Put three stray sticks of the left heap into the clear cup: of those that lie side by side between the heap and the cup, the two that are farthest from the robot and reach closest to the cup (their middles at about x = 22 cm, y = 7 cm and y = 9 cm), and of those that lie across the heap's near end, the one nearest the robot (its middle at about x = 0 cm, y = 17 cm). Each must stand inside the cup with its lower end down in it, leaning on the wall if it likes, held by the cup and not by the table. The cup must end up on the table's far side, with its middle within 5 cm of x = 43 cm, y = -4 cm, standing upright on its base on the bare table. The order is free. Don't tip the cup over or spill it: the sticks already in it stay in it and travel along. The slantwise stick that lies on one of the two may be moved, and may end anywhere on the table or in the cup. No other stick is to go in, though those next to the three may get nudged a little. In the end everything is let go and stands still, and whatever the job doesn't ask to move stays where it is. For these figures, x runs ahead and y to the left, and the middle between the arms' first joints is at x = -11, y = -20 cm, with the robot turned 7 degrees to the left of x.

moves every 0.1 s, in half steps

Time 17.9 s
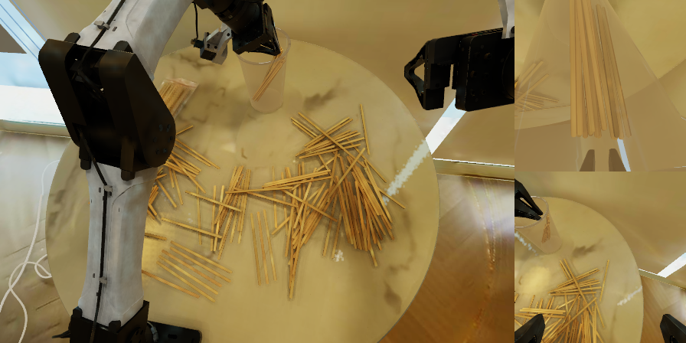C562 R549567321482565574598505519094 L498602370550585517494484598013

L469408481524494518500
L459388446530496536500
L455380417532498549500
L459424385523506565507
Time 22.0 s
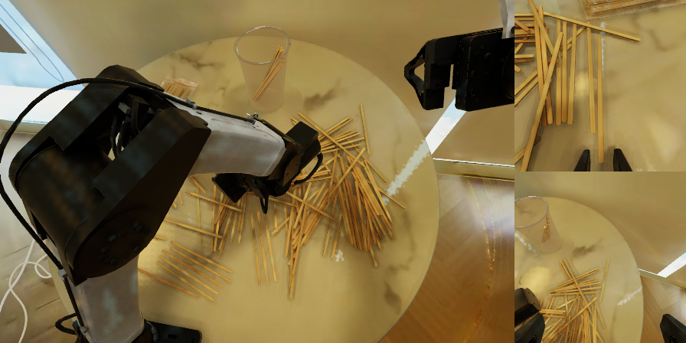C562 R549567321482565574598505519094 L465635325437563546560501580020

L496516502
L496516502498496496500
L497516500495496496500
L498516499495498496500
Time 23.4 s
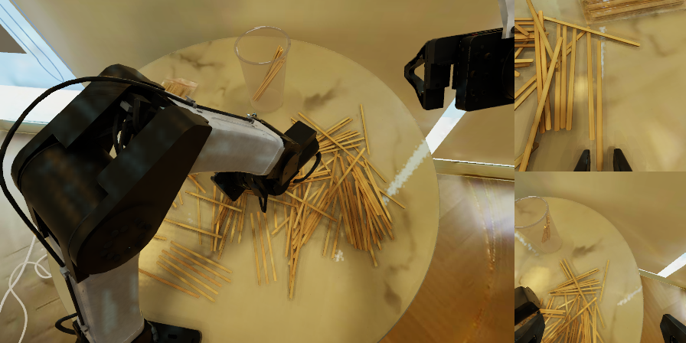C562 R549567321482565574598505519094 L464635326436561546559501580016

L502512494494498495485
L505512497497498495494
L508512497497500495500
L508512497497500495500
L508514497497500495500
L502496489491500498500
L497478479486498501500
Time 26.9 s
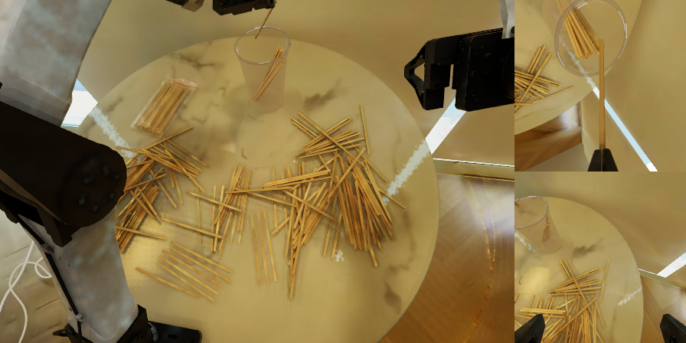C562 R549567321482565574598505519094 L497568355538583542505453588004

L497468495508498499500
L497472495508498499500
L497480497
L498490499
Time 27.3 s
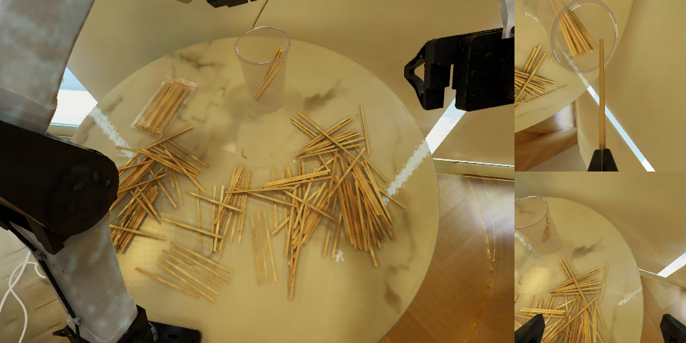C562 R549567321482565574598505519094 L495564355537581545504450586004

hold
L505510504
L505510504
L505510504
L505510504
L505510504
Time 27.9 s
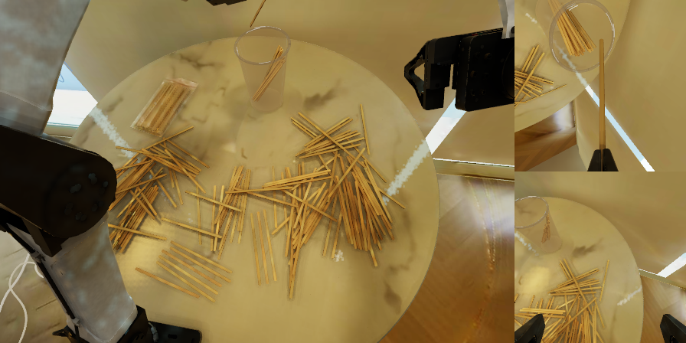C562 R549567321482565574598505519094 L495563355537580546504449586004

L503510503
L503510503
L503510503
L506528502489502498500
L507544504480502496500
L507574519471498494500
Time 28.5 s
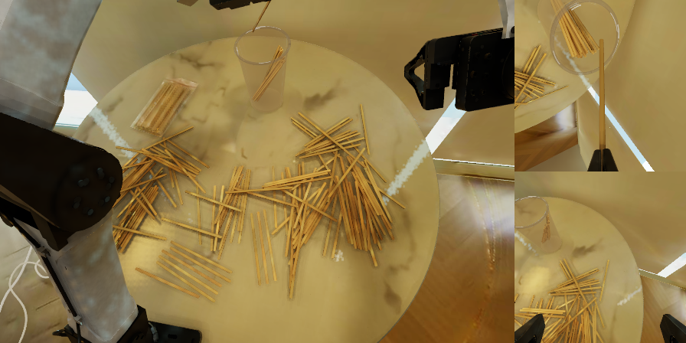C562 R549567321482565574598505519094 L497567356537582543504452588004

L504592530467496493500
L497598534467494493500
L489596538468492494500
L486584535472490492500
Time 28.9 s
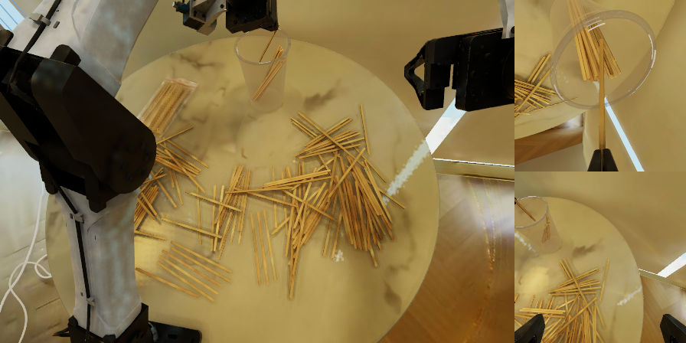C562 R549567321482565574598505519094 L497585363537588530501467594004

L488574529477490493500
L487566521480492493500
L489558522482492493500
L490548521487494494500
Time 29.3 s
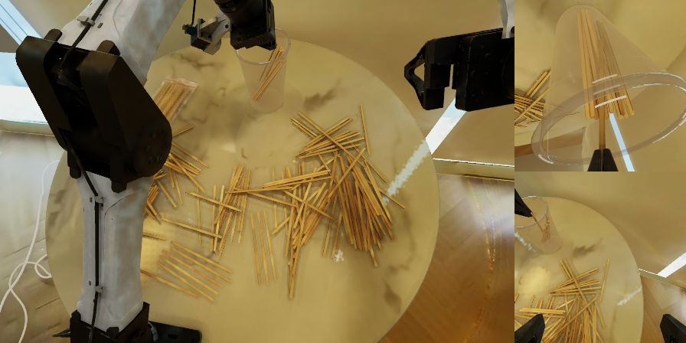C562 R549567321482565574598505519094 L496597366537590522497477597004

L489542522488494495500
L491524513493496496500
L492506506495496496500
L491496498495498496509
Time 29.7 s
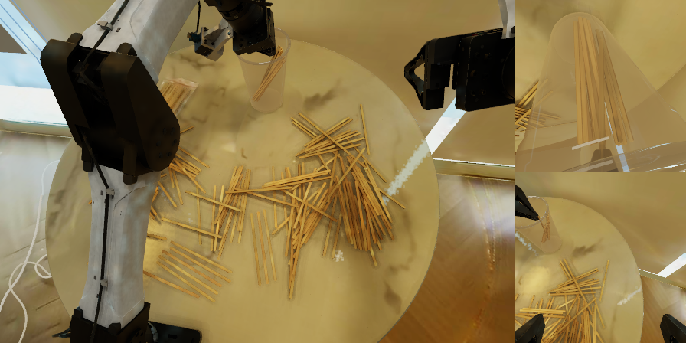C562 R549567321482565574598505519094 L496602369537590521496479598005

L491494498495498496509
L491494498495498496506
L491494498
L491500495
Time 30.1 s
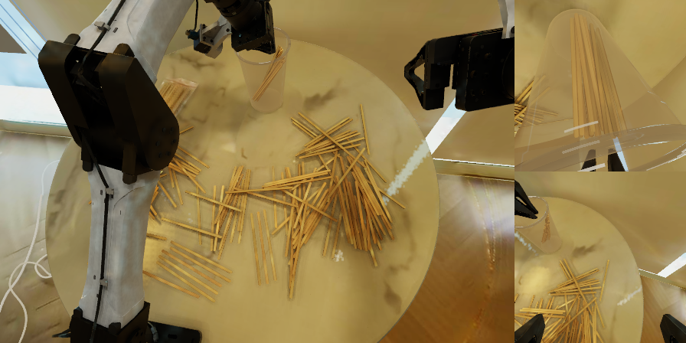C562 R549567321482565574598505519094 L496600369539590522495479598012

L492508493494498500500
L495508493
L500506494
L500506494
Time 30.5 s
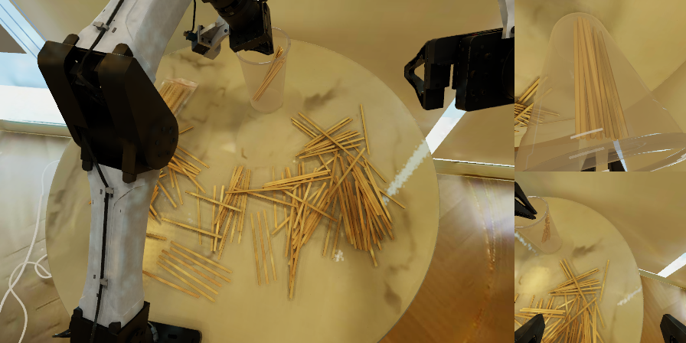C562 R549567321482565574598505519094 L495601369539590520494480598012

L500504494
hold
L501496498
L502492501
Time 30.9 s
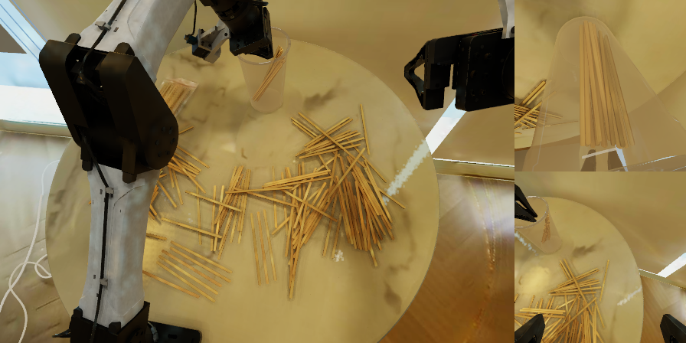C562 R549567321482565574598505519094 L495602368538591519494482598012

L502492501
L502490501
L502492501
L502490501
L502490501
L500490503
L500490503
L493474508508500499500
L488456511514500502500
L468424507527498515500
L449396504539498528500
L434388475542500546500
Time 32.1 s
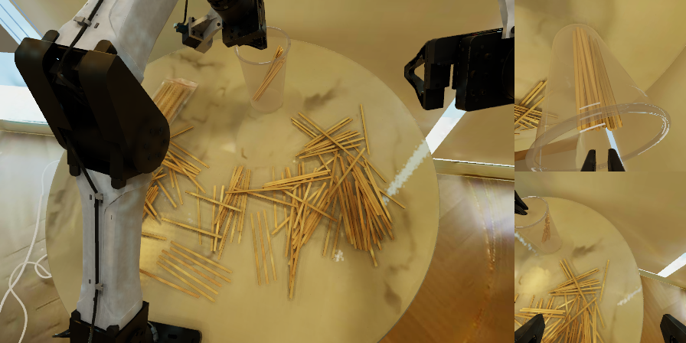C562 R549567321482565574598505519094 L491594368532591528494473596012

L425398452540502561500
L430458422524508573509
L439508405512512581509
L443562404500514587500
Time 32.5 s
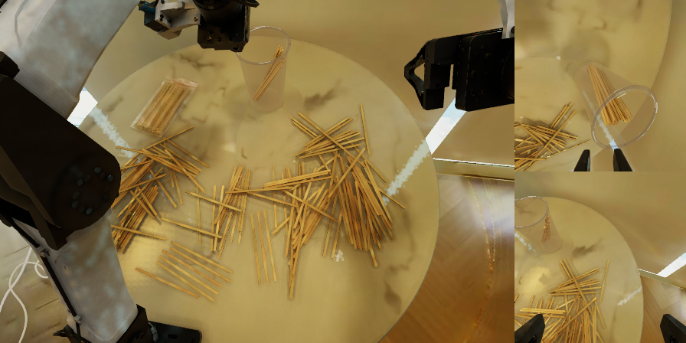C562 R549567321482565574598505519094 L482586352503593536509464593020

L442586411494516587500
L442596424495518588500
L439594432498522588500
L443590443505524586500
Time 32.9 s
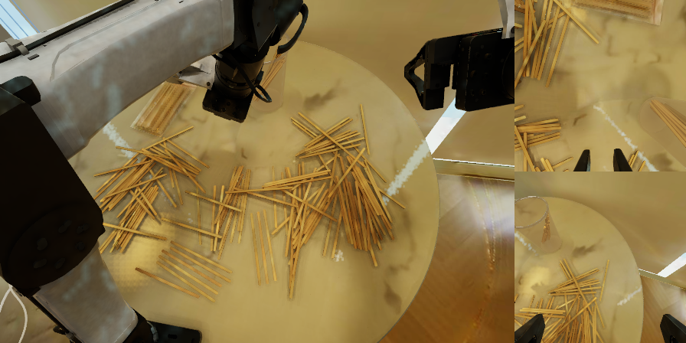C562 R549567321482565574598505519094 L475602337472591529529479593020

L447586454511526583500
L453582465514526573500
L458580472515526568500
L464568480508522555500
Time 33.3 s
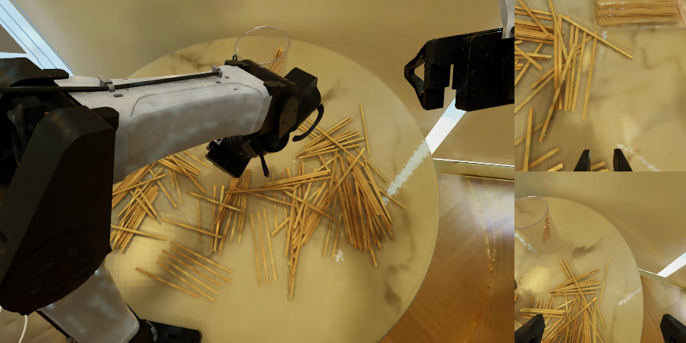C562 R549567321482565574598505519094 L468620325445575537548493587020

L469560481501518545500
L477538493500512531500
L483518498499510523500
L490506505500508518500
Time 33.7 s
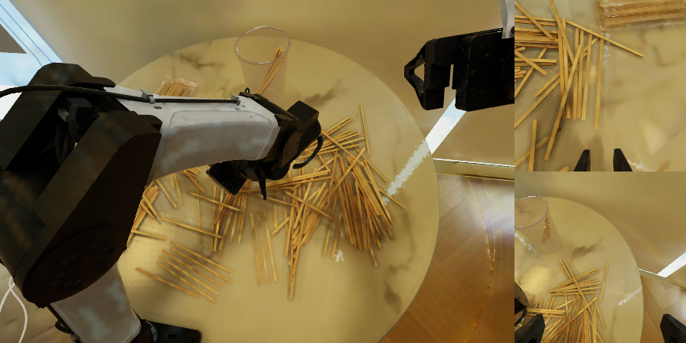C562 R549567321482565574598505519094 L465626323439568540552497585020

L492504501498506517500
L490506499497506516500
L490508497495506515500
L490508497495504515500
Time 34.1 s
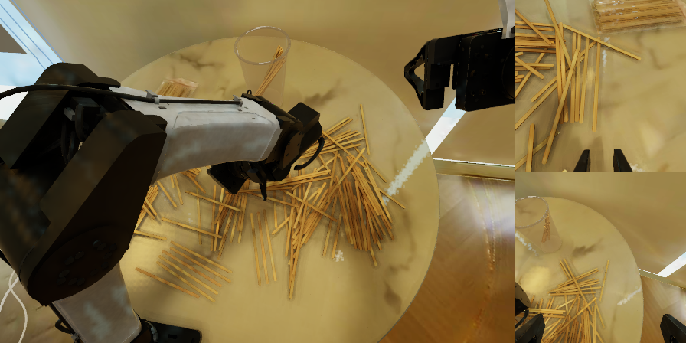C562 R549567321482565574598505519094 L465626324438567542554497584020

L493506496497504510500
L495502496496502507500
L497498497
L497498497
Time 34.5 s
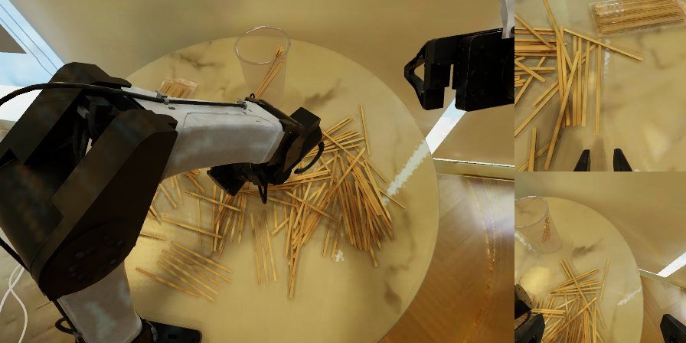C562 R549567321482565574598505519094 L464626324436564542555501583020

hold
hold
hold
hold
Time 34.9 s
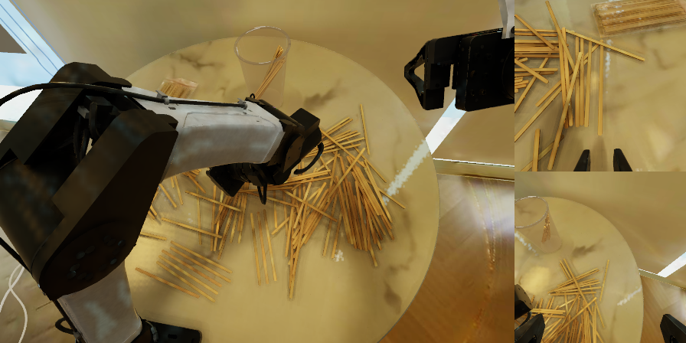C562 R549567321482565574598505519094 L464626323435564541555502583020

hold
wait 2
L501506508503504497500
L498512514504508495500
L489518516505508494500
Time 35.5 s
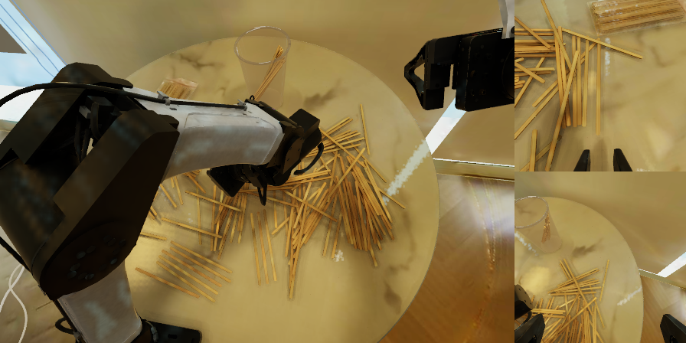C562 R549567321482565574598505519094 L464627324436564542557502582020

L480520517504506495500
L477516520508502494500
L480514523509500492500
L486518520511500493500
